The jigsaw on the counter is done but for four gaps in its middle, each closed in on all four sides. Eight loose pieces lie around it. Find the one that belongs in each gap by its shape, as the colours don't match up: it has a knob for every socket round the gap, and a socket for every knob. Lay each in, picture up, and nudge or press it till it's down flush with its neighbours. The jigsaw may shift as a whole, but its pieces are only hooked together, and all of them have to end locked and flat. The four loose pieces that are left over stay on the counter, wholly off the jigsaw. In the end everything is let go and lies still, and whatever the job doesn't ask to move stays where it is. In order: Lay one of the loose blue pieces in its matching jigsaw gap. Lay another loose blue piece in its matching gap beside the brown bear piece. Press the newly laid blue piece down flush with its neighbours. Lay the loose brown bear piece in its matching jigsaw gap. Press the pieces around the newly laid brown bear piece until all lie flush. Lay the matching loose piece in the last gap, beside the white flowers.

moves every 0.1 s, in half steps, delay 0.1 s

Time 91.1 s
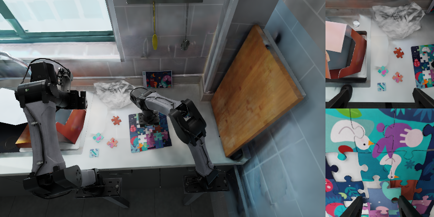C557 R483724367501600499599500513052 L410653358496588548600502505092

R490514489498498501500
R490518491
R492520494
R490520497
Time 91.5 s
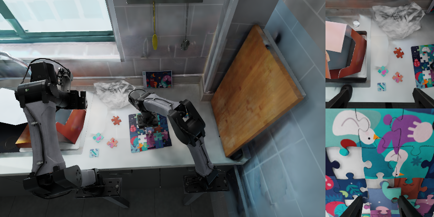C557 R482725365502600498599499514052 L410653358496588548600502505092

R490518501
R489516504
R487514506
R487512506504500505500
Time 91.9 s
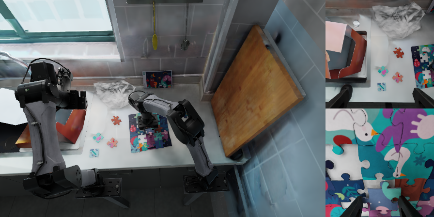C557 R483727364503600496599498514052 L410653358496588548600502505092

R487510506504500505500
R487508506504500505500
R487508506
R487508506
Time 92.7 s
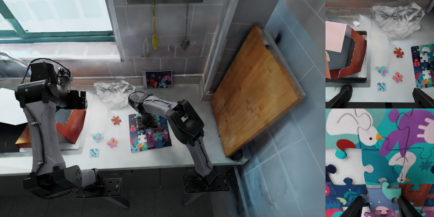C557 R481728364501600498599499514052 L410653358496588548600502505092

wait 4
R503486501
R503474503
R508468506
R514462510
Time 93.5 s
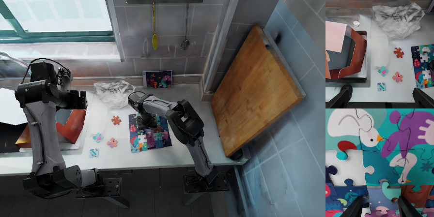C557 R481728365501600498599499514052 L410653358496588548600502505092

R508470506
R502478499
R499484498
R497490497
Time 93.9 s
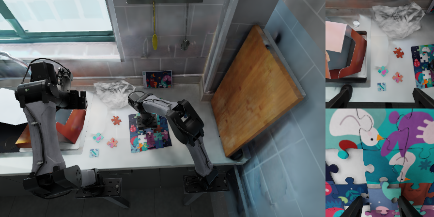C557 R481727365501600498599499514052 L410653358496588548600502505092

R497494499
R497498499
R497500499
R498502501
R498504501
R500504500
R500504500
R501504497
R501504497
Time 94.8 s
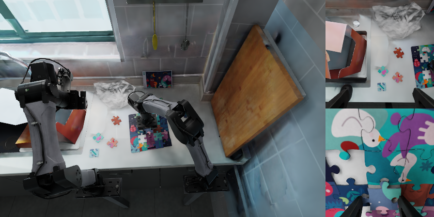C557 R481728365501600498599500514052 L410653358496588548600502505092

R501504497
hold
hold
hold
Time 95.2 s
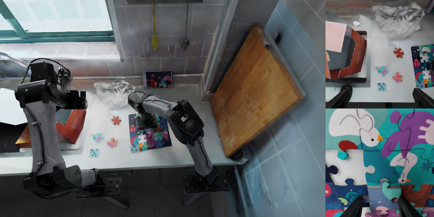C557 R481728364501600498599499514052 L410653358496588548600502505092

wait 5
R500486500
R502474499
R502468499
R502464499
R500468500
R498474501
R499480503
R499486503
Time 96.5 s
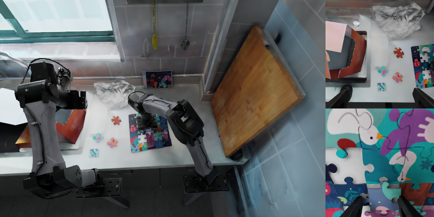C557 R481728364501600498599499514052 L410653358496588548600502505092

R497490503
R497494503
R497496503
R497500503
R497500503
R497502503
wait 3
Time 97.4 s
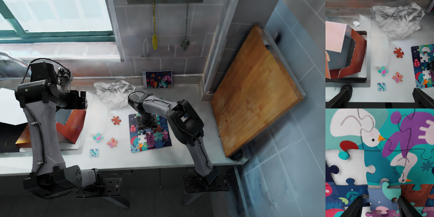C557 R481728365501600498599500514052 L410653358496588548600502505092

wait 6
R503488501
R505476502
R511470507
R516464509
R508468504
R503474501
R499478503
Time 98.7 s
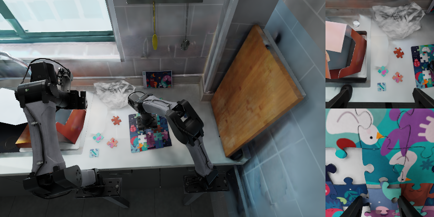C557 R481728364501600497599499514052 L410653358496588548600502505092

R496484501
R494488500
R494492500
R497494503
R497498503
R497498503
R497498503
R499498503
hold
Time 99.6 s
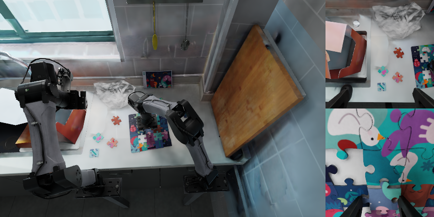C557 R481728364501600498599499514052 L410653358496588548600502505092

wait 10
R500486500500498500500
R500474500
R502468499
R502462499
R500468500
R498474501
R498482501
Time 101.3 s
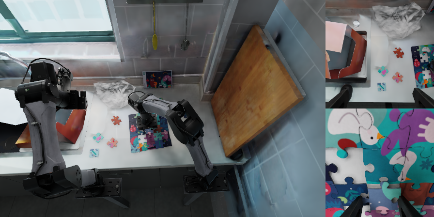C557 R481728364501600497599499514052 L410653358496588548600502505092

R499488503
R499492503
R499496503
R497498503
R497500503
hold
R498502501
hold
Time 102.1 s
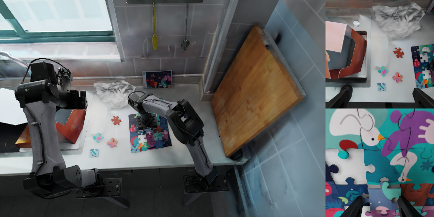C557 R481728364501600498599499514052 L410653358496588548600502505092

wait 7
R500488500
R502476499
R502470499
R502464499
R502470499
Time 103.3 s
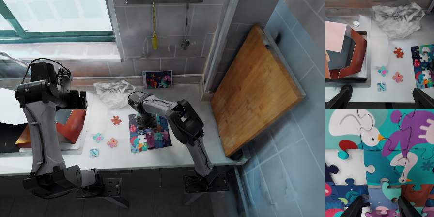C557 R481728364501600498599499514052 L410653358496588548600502505092

R500476500
R499482503
R499488503
R499492503
R499496503
R499498503
R499500503
R499502503
hold
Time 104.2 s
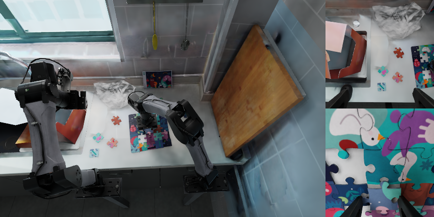C557 R481728364501600498599499514052 L410653358496588548600502505092

hold
R500502500
hold
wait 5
R500500500500498500514
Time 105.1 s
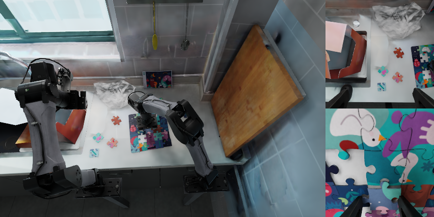C557 R481728365501600498599500515052 L410653358496588548600502505092

R500498500500498500511
R500494500500498500506
R500488500
R500480500
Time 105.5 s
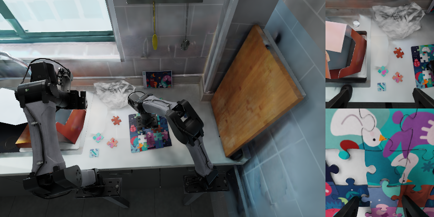C557 R481728365501600498599500515063 L410653358496588548600502505092

R500472500
R500468500
R500464500
R499466503
R500468500
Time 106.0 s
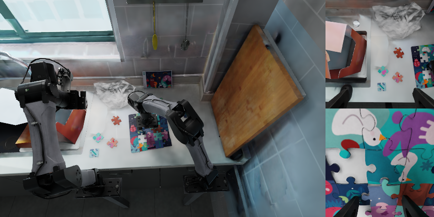C557 R481727365501600498599499516063 L410653358496588548600502505092

R500470500
R500472500
R500472500
R499472503
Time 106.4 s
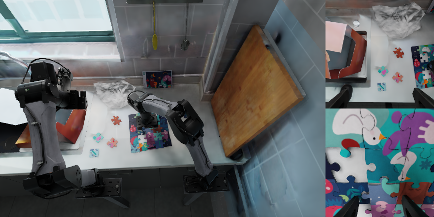C557 R481727364501600497599499516063 L410653358496588548600502505092

R499476503
R500480500
R500486500
R500488500
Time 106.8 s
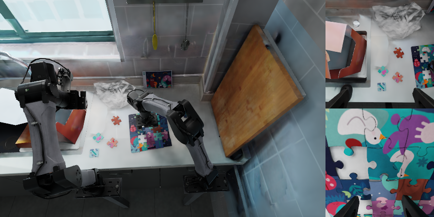C557 R481725365502600497599499516063 L410653358496588548600502505092

R499492503
R499496503
hold
hold
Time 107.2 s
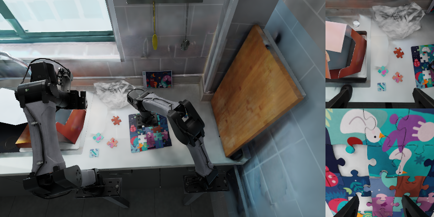C557 R481724364501600498599499516063 L410653358496588548600502505092

hold
R503500508
R506498513
R511500519
R516504522
R521512524
R521518522
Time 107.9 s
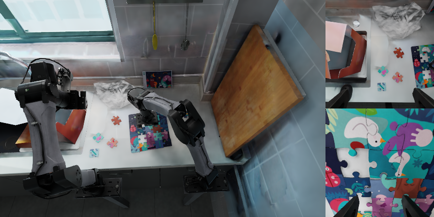C557 R481723366500600499599500517063 L410653358496588548600502505092

R514524516
R509528514
R506532511
R504536511
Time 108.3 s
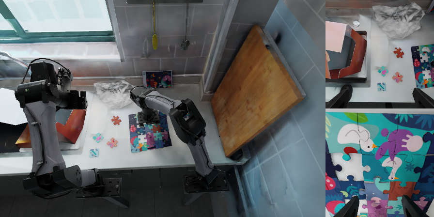C557 R483723368500600499599500517063 L410653358496588548600502505092

R503540509
R503542509
R503542509
R505544507
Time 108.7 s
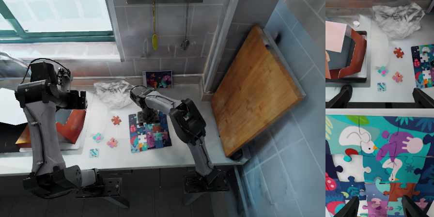C557 R483723369499600499598501517063 L410653358496588548600502505092

R506544506
R506544506
R508544504497504497500
R508544504497504497500
